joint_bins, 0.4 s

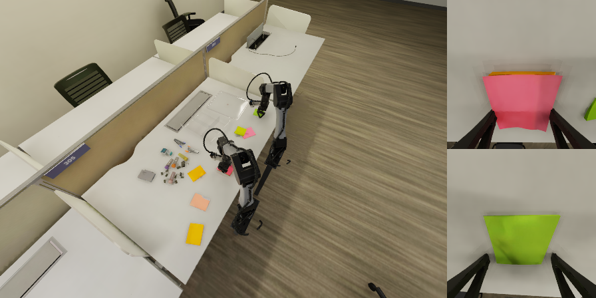R joints -51 122 87 -55 0 -61, 247 -537 13, 0 0 -100, 16 -99 0, 93. L joints -39 103 62 -49 0 -41, 238 41 23, 0 0 -100, 4 -100 0, 74. Camera -5 473 1016, 28 -46 -84, -85 -52 0

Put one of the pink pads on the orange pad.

128 127 127 130 128 127 160 128 128 128 128 128 128 255
